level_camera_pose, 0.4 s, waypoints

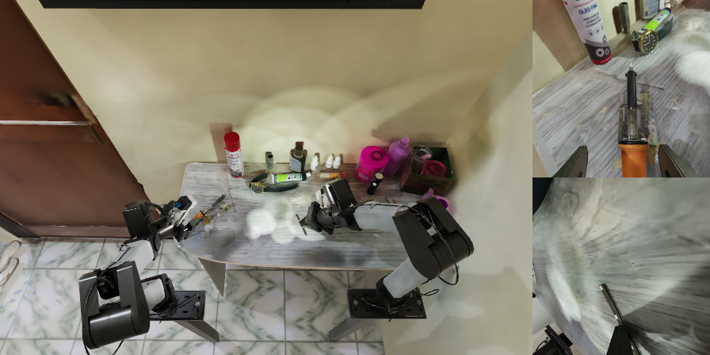R 107 935 420, -62 76 18, 73 65 -22, 0. L -236 880 431, 60 45 66, 67 17 -73, 60. Camera 949, -1 84 53, 100 1 0
R527734355438576518573565478000 L441720358560545566567517427060

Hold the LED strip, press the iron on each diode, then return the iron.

R527735355439578518574563476000 L441727357561552559568504426060
